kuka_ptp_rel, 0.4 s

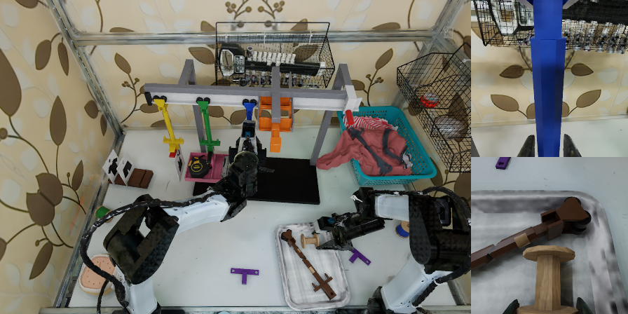R joints -4 100 42 -41 -49 -102, 227 -193 29, -5 77 -64, 100 7 0, 44. L joints -44 104 65 39 -40 0, 450 21 279, 100 -8 0, -8 -100 0, 22. Camera -115 49 881, 62 2 -78, 0 -100 -2

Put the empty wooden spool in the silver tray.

R: PTP_REL {A1 -0.06, A2 -0.24, A3 -0.23, A4 0.16, A5 0.11, A6 0.01}
R: GRIP(59.7)
L: PTP_REL {A1 0.00, A2 0.00, A3 0.00, A4 -0.08, A5 0.00, A6 0.00}
L: GRIP(20.9)
